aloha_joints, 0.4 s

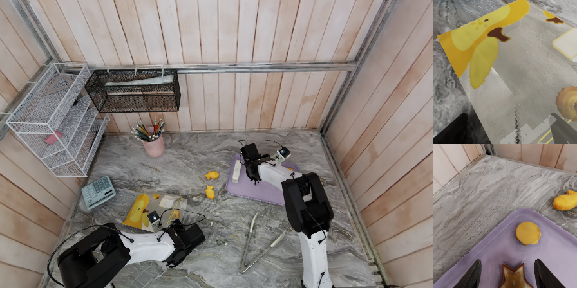R joints 18 126 87 -27 52 69, 491 -283 61, 47 -67 -57, -86 -50 -12, 58. L joints -53 100 40 -31 -50 -90, 247 193 16, 61 47 -64, 60 -80 -1, 93. Camera -61 -26 894, 64 0 -77, -2 -100 -2
[-0.926, 1.747, 0.701, -0.540, -0.878, -1.578, 1.00, 0.316, 2.204, 1.520, -0.471, 0.905, 1.204, 0.63]

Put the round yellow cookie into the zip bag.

[-0.930, 1.758, 0.691, -0.548, -0.830, -1.568, 1.00, 0.260, 2.305, 1.731, -0.764, 0.966, 1.432, 0.64]
